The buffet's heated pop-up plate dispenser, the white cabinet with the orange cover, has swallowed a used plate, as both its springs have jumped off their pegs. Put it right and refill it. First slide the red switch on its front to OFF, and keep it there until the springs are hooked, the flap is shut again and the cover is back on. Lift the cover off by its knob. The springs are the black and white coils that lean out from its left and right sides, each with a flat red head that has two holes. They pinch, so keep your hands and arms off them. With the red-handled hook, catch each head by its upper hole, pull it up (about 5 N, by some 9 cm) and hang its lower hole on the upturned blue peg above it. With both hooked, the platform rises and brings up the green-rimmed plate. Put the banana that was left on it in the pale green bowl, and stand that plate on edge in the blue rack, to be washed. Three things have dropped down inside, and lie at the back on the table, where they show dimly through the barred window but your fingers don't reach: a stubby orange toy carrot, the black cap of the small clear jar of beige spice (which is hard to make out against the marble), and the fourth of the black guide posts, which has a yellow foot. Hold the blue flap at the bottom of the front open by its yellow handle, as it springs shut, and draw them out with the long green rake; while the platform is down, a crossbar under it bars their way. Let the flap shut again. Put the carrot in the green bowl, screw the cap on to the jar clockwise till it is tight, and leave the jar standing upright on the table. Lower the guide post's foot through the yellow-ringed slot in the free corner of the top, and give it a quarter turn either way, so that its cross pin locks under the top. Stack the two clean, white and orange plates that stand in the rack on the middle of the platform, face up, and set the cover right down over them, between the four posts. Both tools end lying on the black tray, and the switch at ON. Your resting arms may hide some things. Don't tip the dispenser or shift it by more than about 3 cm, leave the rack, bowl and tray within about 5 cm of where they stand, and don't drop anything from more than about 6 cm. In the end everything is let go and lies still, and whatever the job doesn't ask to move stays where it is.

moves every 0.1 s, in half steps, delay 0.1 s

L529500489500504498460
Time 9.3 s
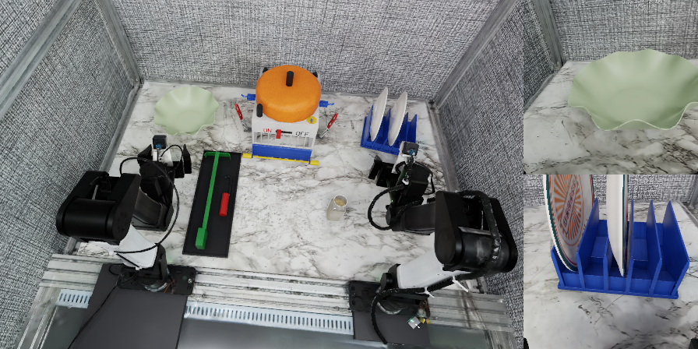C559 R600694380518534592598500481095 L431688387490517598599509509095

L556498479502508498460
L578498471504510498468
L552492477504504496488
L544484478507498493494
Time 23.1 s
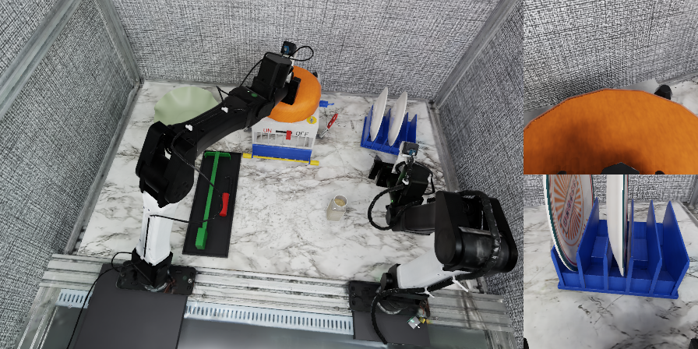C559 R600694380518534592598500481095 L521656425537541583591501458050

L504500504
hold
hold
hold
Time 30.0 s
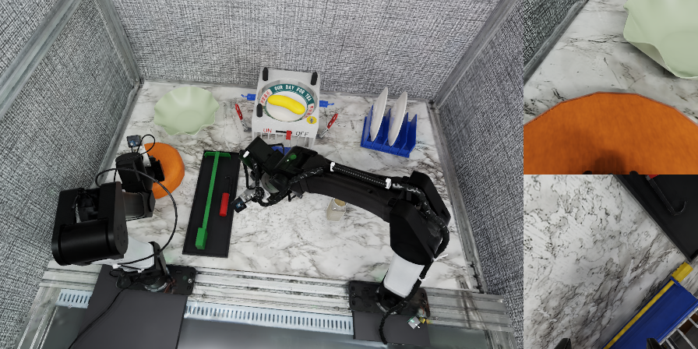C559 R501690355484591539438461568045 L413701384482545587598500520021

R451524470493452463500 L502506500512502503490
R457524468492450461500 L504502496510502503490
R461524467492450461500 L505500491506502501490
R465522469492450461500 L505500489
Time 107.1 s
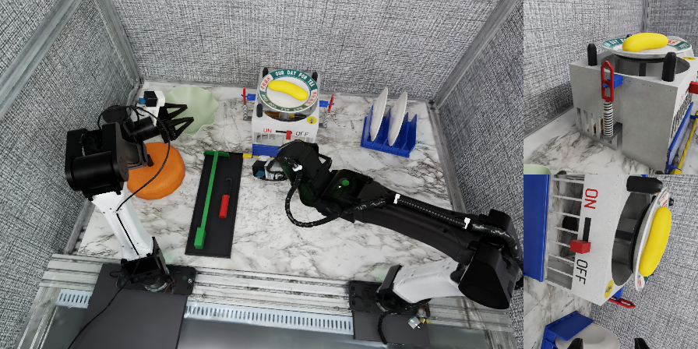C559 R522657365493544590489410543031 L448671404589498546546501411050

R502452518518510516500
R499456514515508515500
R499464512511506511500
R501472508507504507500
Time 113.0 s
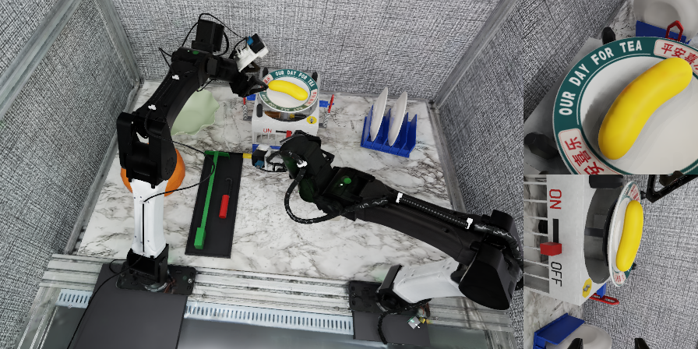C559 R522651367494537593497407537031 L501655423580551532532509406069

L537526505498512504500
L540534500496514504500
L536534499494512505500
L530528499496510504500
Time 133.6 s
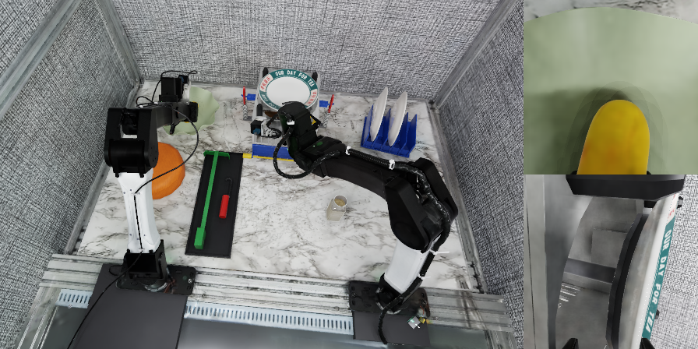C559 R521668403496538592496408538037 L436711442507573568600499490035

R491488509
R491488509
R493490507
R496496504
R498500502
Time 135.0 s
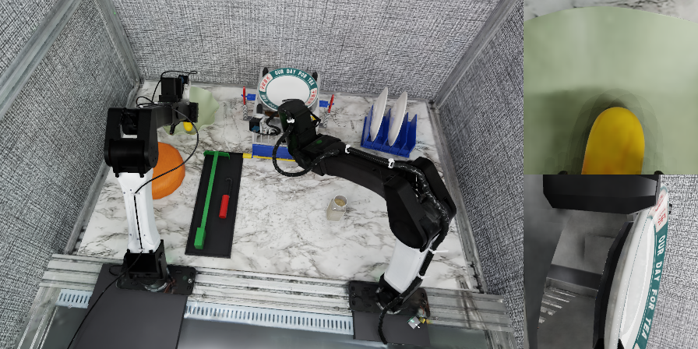C559 R520667405494536593497407536005 L436711443507573568600499490049

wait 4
L499472494
L499442488
L499424484
R502478498 L498382480
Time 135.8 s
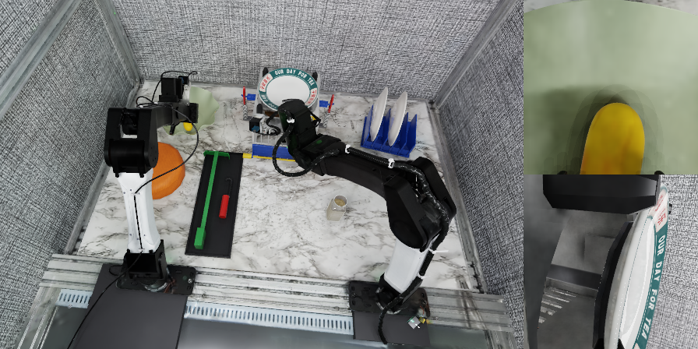C559 R520667405494536593497407536005 L436711441507575566600499490049

R502454498 L498346480506500499500
R502438498 L504354459508500499500
R502424498 L510378439506500499500
R502414498507502505496 L515418422
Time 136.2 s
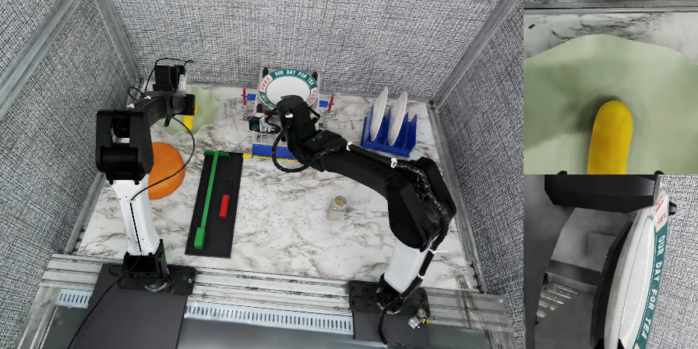C559 R520665404495542591493409541005 L436693437507572569600499490049

R500418500511502507496 L518458410
R500422500515502511496 L524478407
R500428502517502512496 L525482405496500500500
R498426502517502514496 L518470436
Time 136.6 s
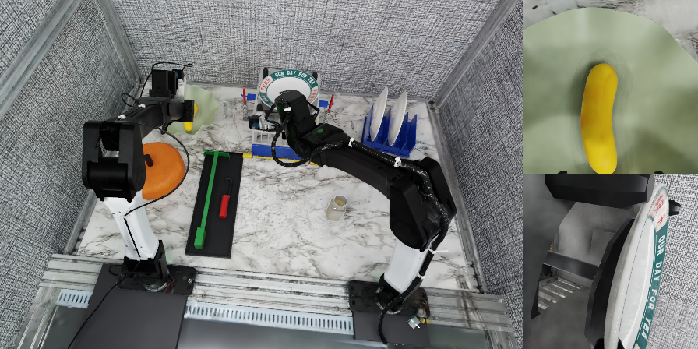C559 R520664404496545589491411545005 L439693421507576565599499490049

R498426502519502514496 L517460440506498499500
R498426502519502514496 L516464432506498499500
R498428502517502514496 L520472416
R500432504517502512496 L517466440506498499500
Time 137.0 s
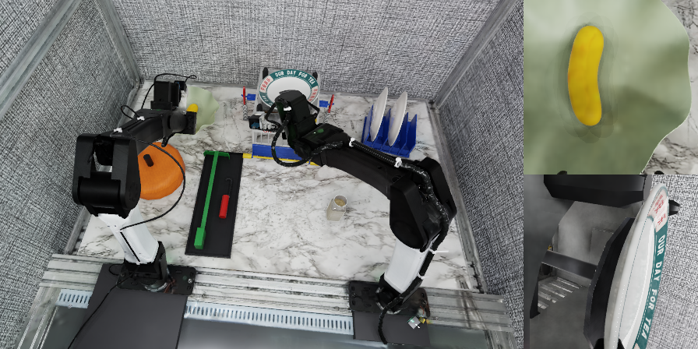C559 R520663404496544590492410544005 L442692409507577563599499490049

R500442504515502513496 L515466444506498499500
R498462504511502509496 L514470436506496499500
R498488504504502504496 L518478416
R500506504 L516476434
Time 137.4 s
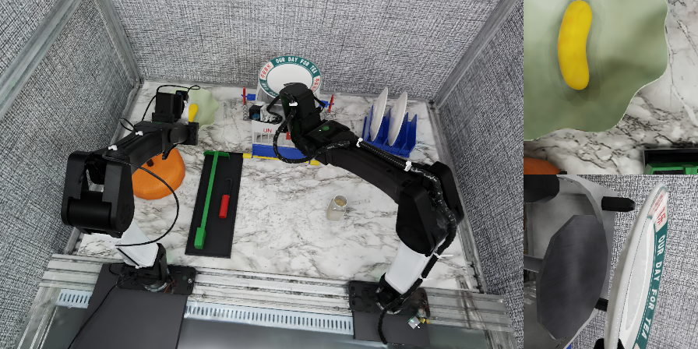C559 R520653404494537593498407537005 L445691399507577564599499490049

R502516502 L512474437504496500500
R502516502 L512482431
R500516500 L516490410498496500500
R500516500 L512488429
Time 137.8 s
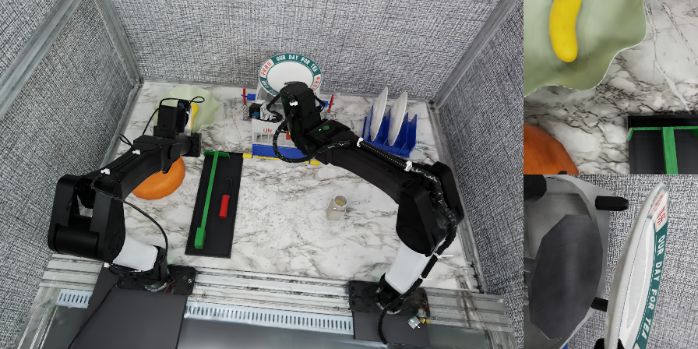C559 R520653404494536593498407536005 L449690388508576565599499490049

R500516500 L508488429
R500516502 L507492425496494502500
R500516500 L512498407494496503500
R498514500 L507494425496496502500
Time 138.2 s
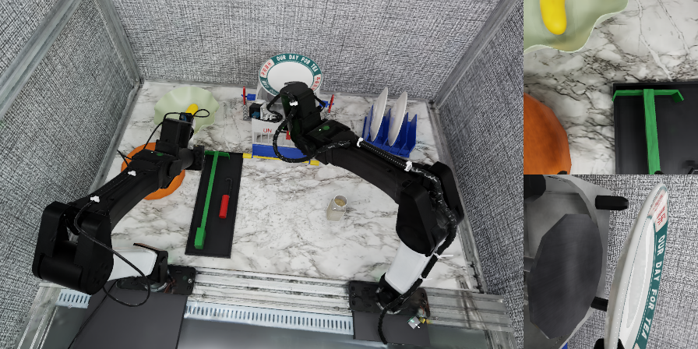C559 R520653405494536593498407536005 L452688377508576565599499489049

R498514500 L501496426496494500500
R500514500 L503502419494492503500
R500514502 L507504405492494503500
R500512500 L501502424494494503500
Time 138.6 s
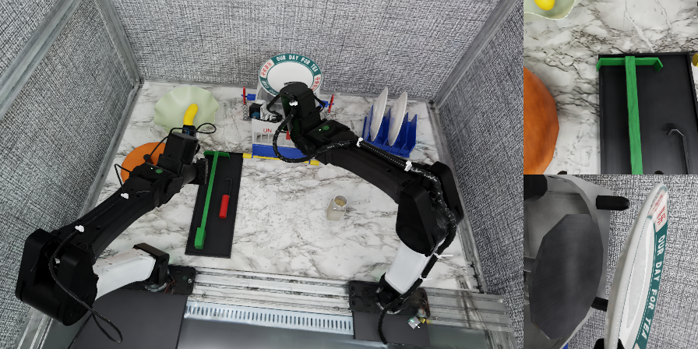C559 R520654405494537593498407537005 L456688366509576564599499487049

R500510500 L493502424494490503500
R500506500 L495506418492488505500
L499508404492490505500
L491506424494490505500
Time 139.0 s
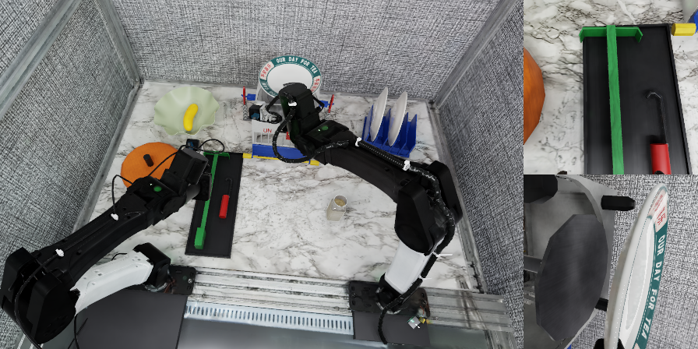C559 R520655405495538593497407537005 L460687354511577563599498486049

L481508427495486507500
L481510423495484509500
L488508413495488509500
L480504432497484506500
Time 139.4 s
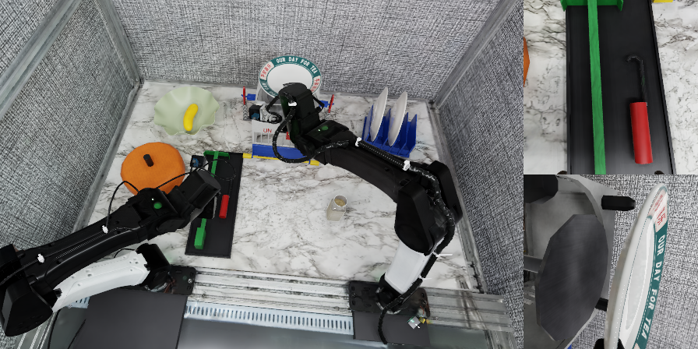C559 R520655405495538593497407537005 L464689341512579561599498484049

L468514455501480506500
L465518471502480504500
L468522477504484504500
L470524481503488506500
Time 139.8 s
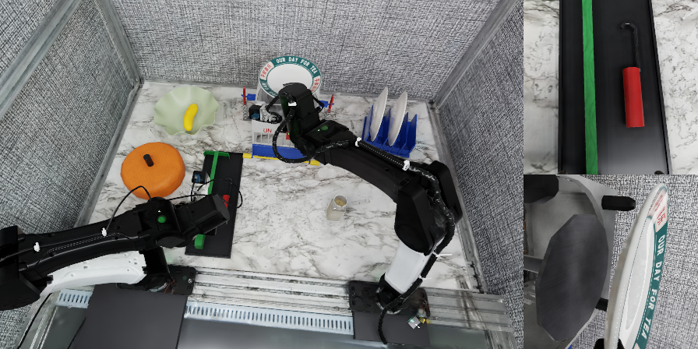C559 R520655405495538593497407537005 L463692334509580560599499488049

L473518486504490504500
L477512490504492504500
L477510490504492504500
L479508492505494506500
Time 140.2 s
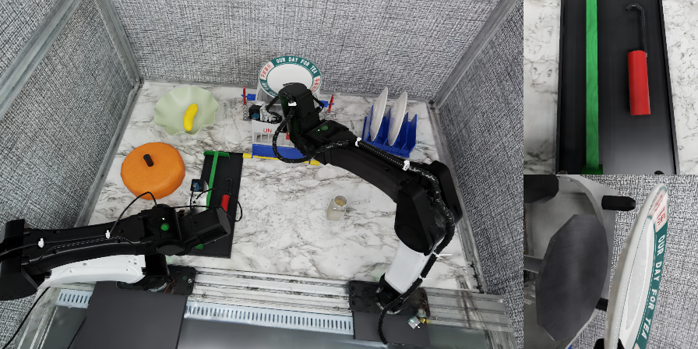C559 R520655405495538593497407537005 L463695332508580560599497490049

L477510492505494506500
L477512492505494508500
L478508496505496508500
L478502500505496508500
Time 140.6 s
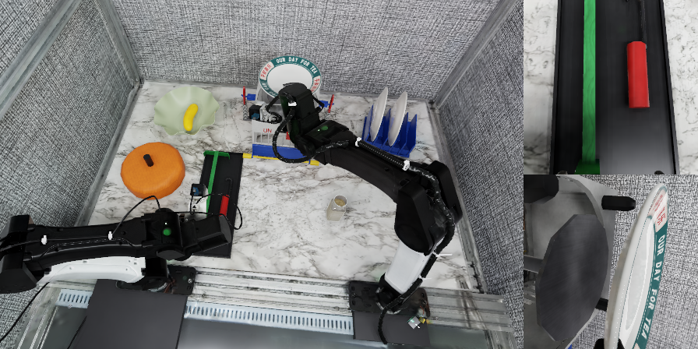C559 R520655405495538593497407537005 L463698330508580560600497491049

L476496504505496508500
L478494504505496508500
L478496504505498508500
L478496504505498508500
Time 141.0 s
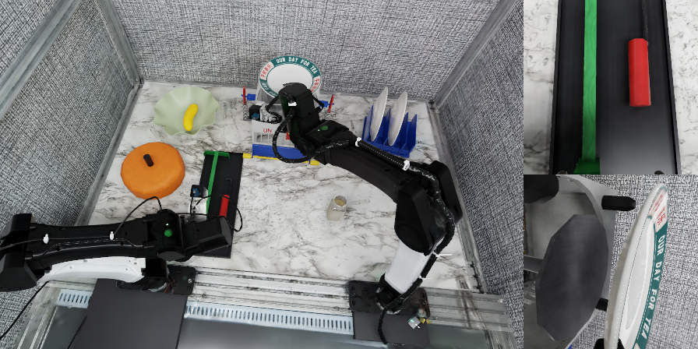C559 R520655405495538593497407537005 L463698330507580560600497492049

L480496502505498508500
L486498501503498506500
L490498501
hold
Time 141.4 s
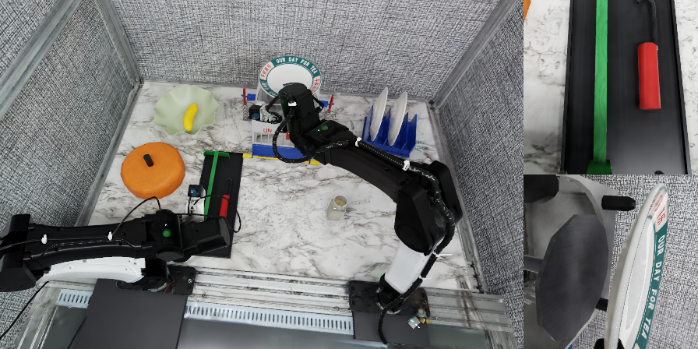C559 R520655405495538593497407537005 L460697330505579562600500492049

hold
hold
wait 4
R528492501500502502496 L503514494
R558484503499502506496 L505530488
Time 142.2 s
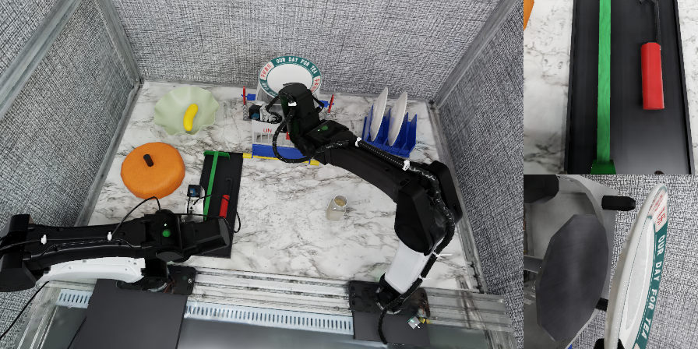C559 R520655405495538592497407538005 L460697330505579562600500493049

R583474504499504508496 L502544482
R572456501503504510496 L503534488
R566422496508504517496 L507530491502498496500
R560408493508502523496 L509528491501498494500
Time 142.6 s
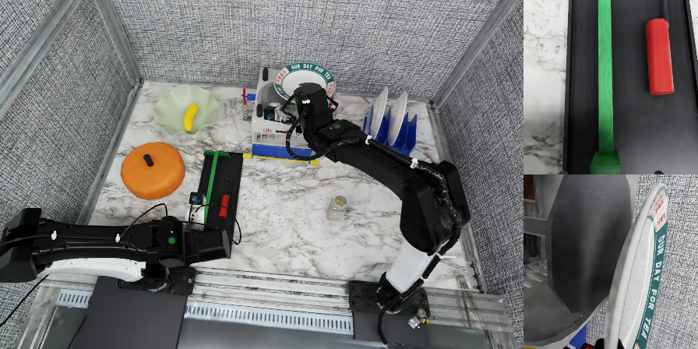C559 R533659407500542591499409542005 L460703328503579561600502491049

R568406492505502528496 L509536487
R554422493504502524496 L507526491
R558420495502506526496 L507520493501496494500
R554412495503508530496 L506518495501496492500
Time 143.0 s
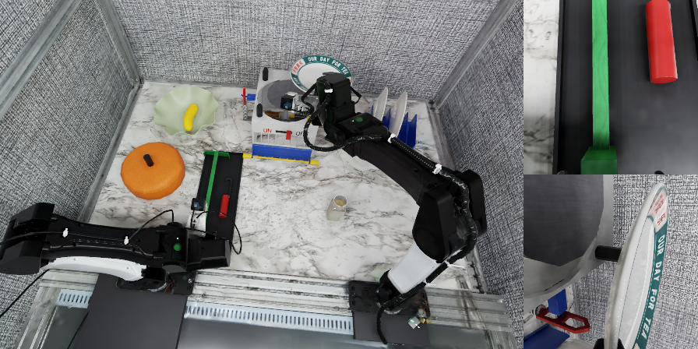C559 R543653407500544590508411544005 L460707326504579561600502491049

R562398494503508536496 L503522494
R547402492507506530496 L502516496
R553398489507510533496 L504514496
R553402487503510538496 L504514496
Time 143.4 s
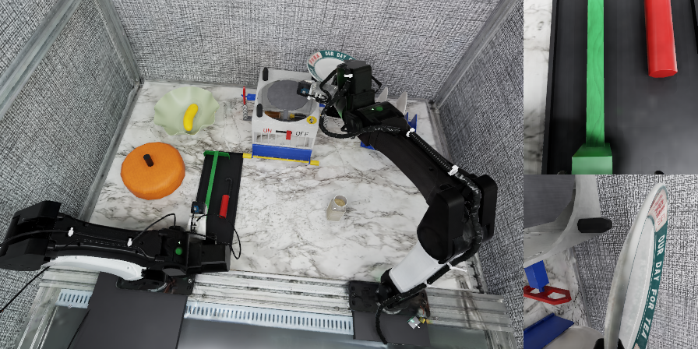C559 R553647409502547588521413545005 L461710325505579561600500491049

R549410487501508536496 L502516496
R561408488502512540496 L502518496
R567412486500516544496 L501518494
R547424484499510538496 L502516496
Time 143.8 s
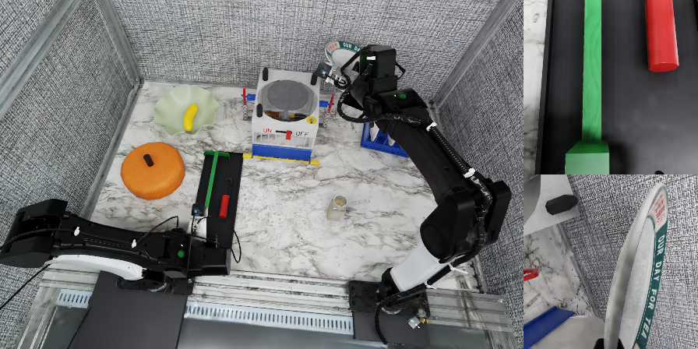C559 R563639410501550587539420545005 L461712324505579561600500491049

R549428485500512540496 L502510498
R551438487496512545496 L502506500
R561448490492516549496
R570460498491518551496
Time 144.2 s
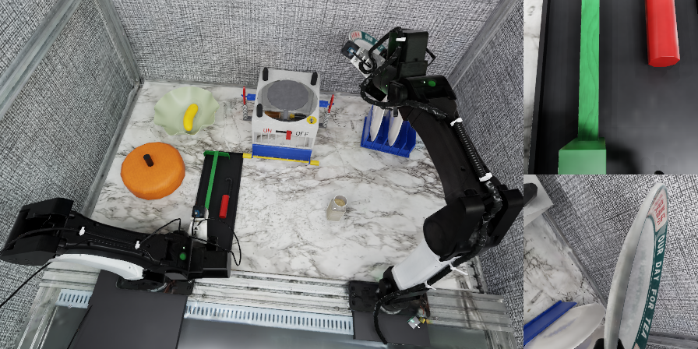C559 R574630409501551586558430541005 L461713324506579561600499492049

R566484500489518553496
R558502499485516554496
R548516498485516556496
R544516498487516555496
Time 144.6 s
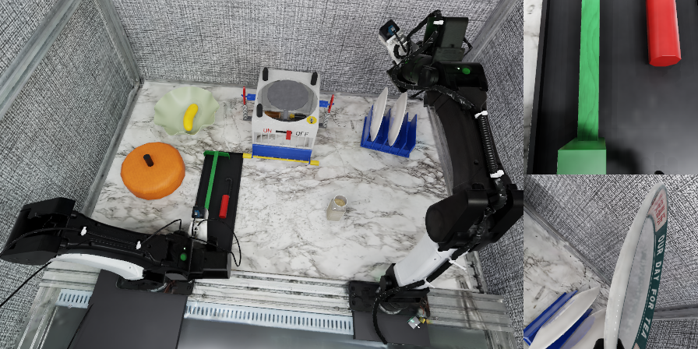C559 R588630410502557582578448534005 L461714324506579561600499492049

R538516497489516555496
R536516499491516555496
R530518501493516555496
R526520502495516555496
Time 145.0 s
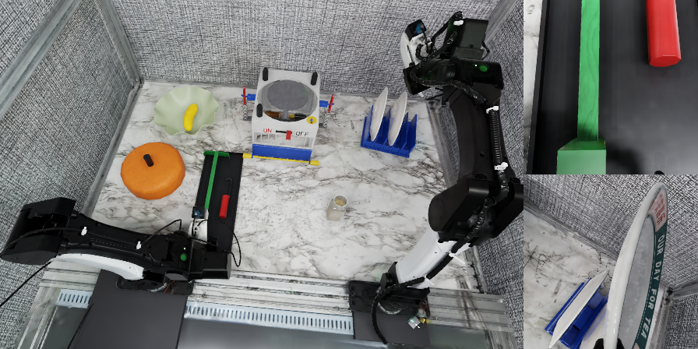C559 R598637410499563578592470526005 L461714324506579561600499492049

R522524502495516555496
R520530502493516555496
R516540505491516557496
R515548507491516557496
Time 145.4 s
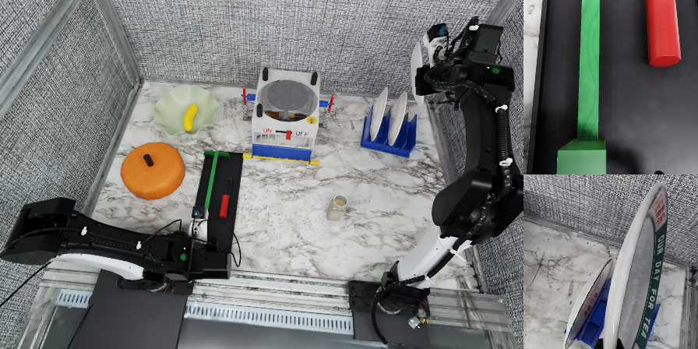C559 R605642410494565576599493513005 L461714324506579561600499492049

R512552505491516557496
R511548507493516555496
R503526508498510542496
R493518509503504530496
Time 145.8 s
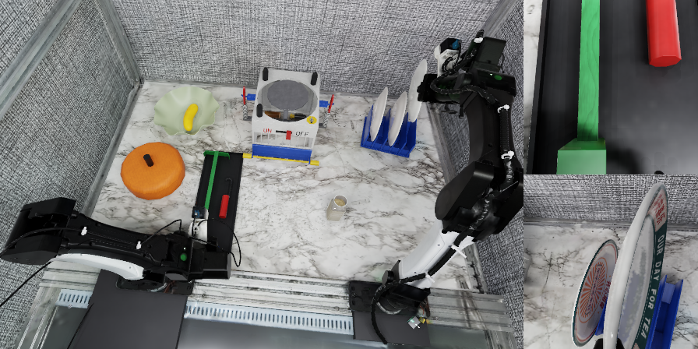C559 R610652409489569572599517499005 L461714324506579561600499492049

R483514508506498520496
R481516508507494513496
R482508506507492511496
R482496506511492509496
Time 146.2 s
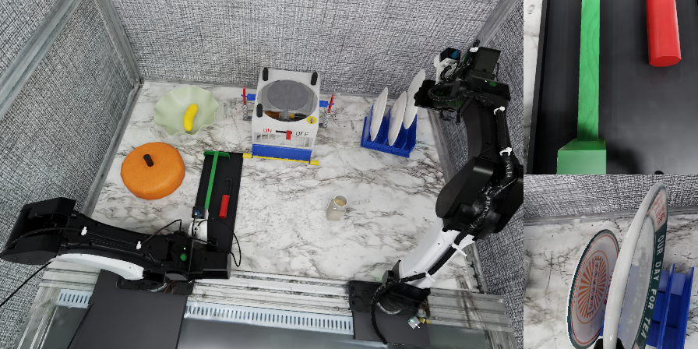C559 R610659410487570570597522496005 L461714324506579561600499492049

R482490506511492509496
R482494504511492507496
R482492502509492507496
R480490502509492509496
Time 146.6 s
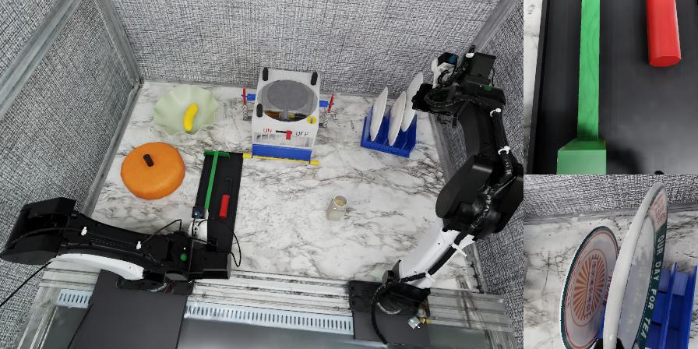C559 R610662410487569571597522496005 L461714324506579561600499492049

R480482500509492509496
R480478500509492507496
R480476500509490507496
R480474498509490507496
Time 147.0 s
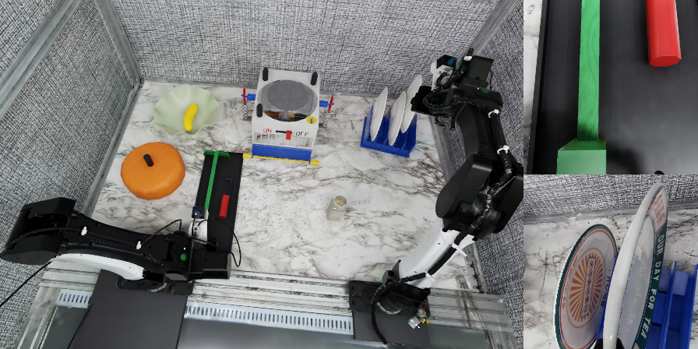C559 R610663411487569571597523495005 L461714324506579561600499492049

R480474498509490507496
R478474498509490507496
R478476498509490507496
R480476498509492507496
R484476497507494505496
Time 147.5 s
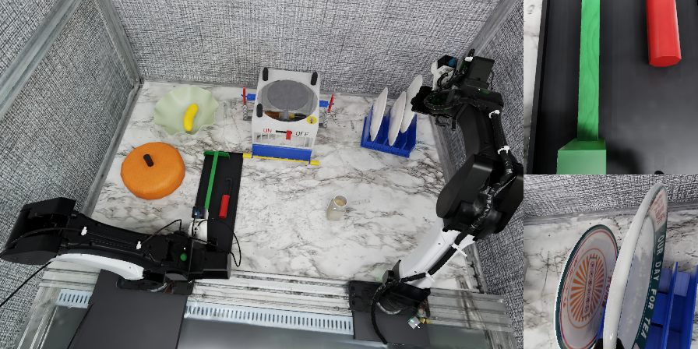C559 R610663411486568572597524496005 L461714324506579561600499492049

R484476497506494503496
R484478499506494503496
R486484499504494504496
R488492501
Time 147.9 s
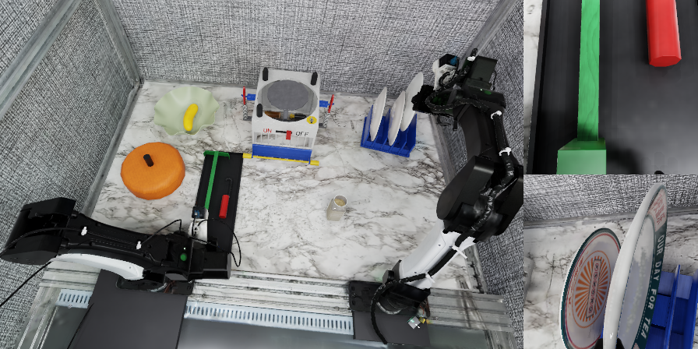C559 R610660410484566573597525498005 L461714324506579561600499492049

R490498501
R492502501
R492502501
R492502501
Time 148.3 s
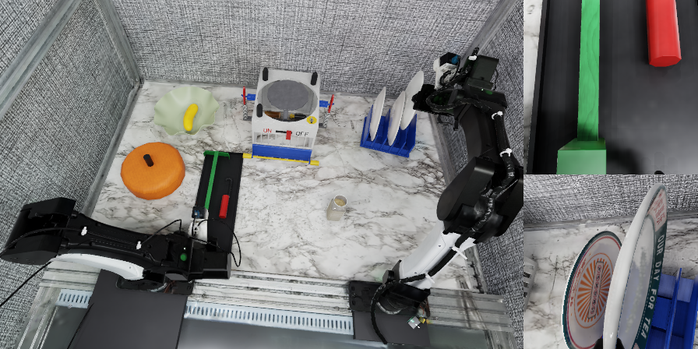C559 R610660410484566574597525499005 L461714324506579561600499492049

R492502501
R492502501
R494502501
R494502501
R494502501
R494502501
R494502501
R490520503498500504496 L500500500500500500460
R486536503497502508496 L500500500500500500460
R484556505497504508496 L500500500500500500471
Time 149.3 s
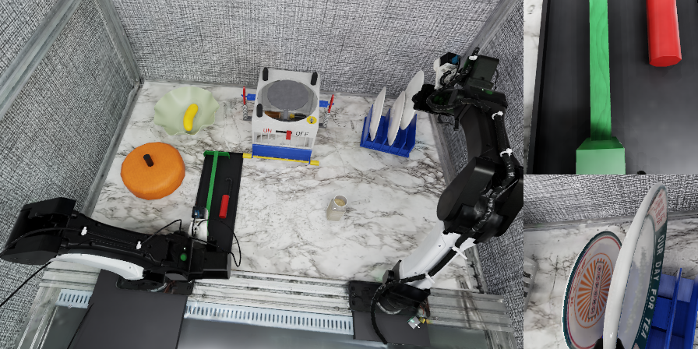C559 R610660410484565574597526499005 L461714324506579562600499492020

R484574505497504510496 L500500500500502500481
R486584503497502508496 L500500500500500500481
R490584501496502504496 L500498500500500500481
R490594501494500505496 L501474506
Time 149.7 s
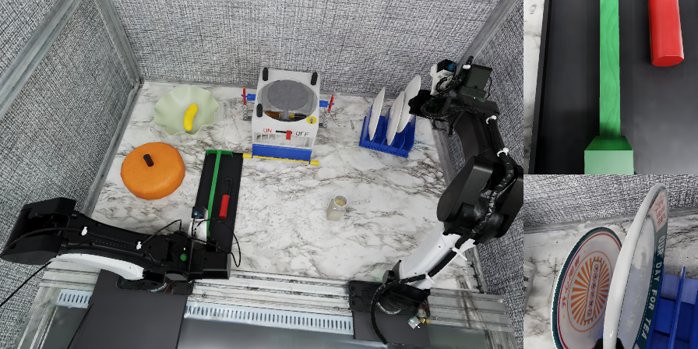C559 R609665411483562577596528498005 L461714324505579562600499492020

R492608499488500505496 L501448512
R491618495484500505496 L506422522
R491628491478500504496 L509408529
R491630485474502504496 L502428524499504506490
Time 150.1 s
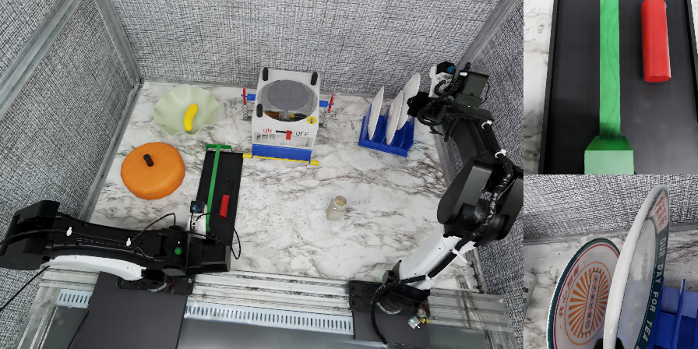C559 R609666413483556581596528501005 L462704327507578562600495494020

R492628481470502507496 L509434505497508510490
R492626479468502507496 L519432488497510508490
R492626477465502507496 L529420483496508504490
R492626477465502507496 L534418477
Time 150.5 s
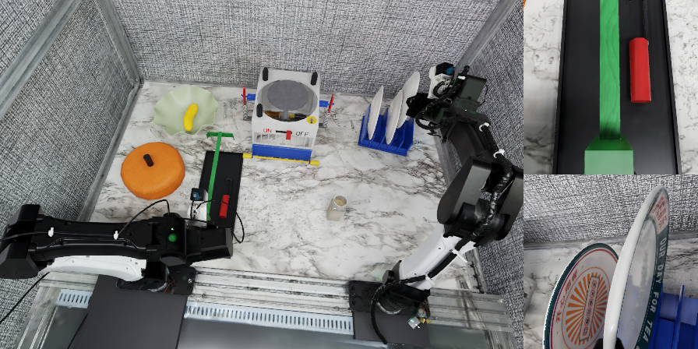C559 R609666414483554583596527502005 L465693327507578562599500489020

R492624477465502507496 L532420475498500500490
R492624475465502507496 L531422471498500500490
R492622475465502507496 L539436466
R492622475463504507496 L549450459500496498490
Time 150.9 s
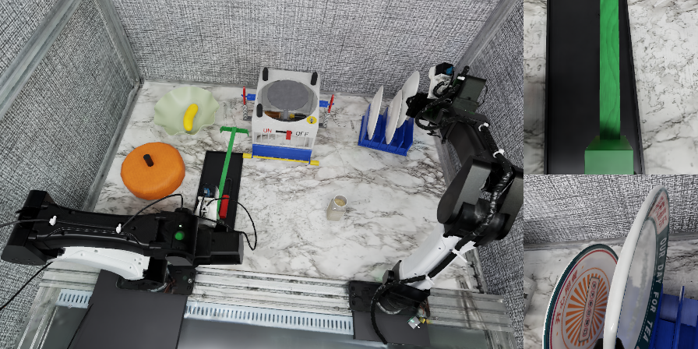C559 R609666414483553583596527502005 L472682322508579561599501485020

R492622475463504507496 L554462457
R494622474463504507496 L556486457499494494490
R494622474463504507496 L556506459499494492490
R492622475463502507496 L559522460499494492490
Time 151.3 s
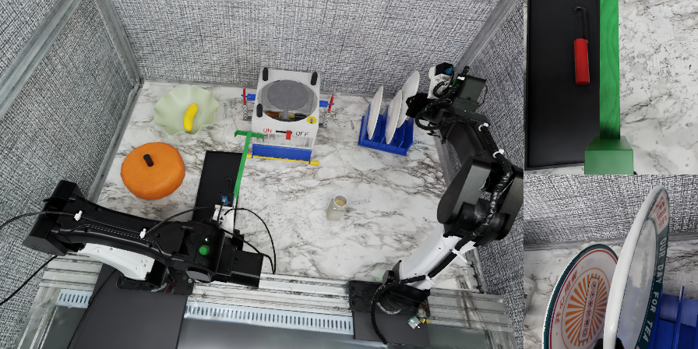C559 R609666414483553583596527502005 L481680315507579561598504483020

R492622475463502507496 L565534460499496490490
R492622475463504507496 L573540459497496486490
R492622475463504507496 L574544457497496486490
R494622474463504507496 L576544457497498484490
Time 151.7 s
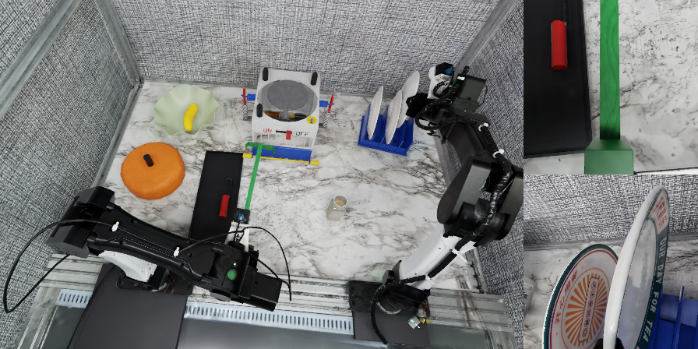C559 R609666414483553583596527502005 L489688309506578562598506482020

R492622475463502507496 L578546453495498484490
R494622474463502507496 L578546453495498484490
R492622475463504507496 L582542454495498486490
R492622475463504507496 L579538459493498487490
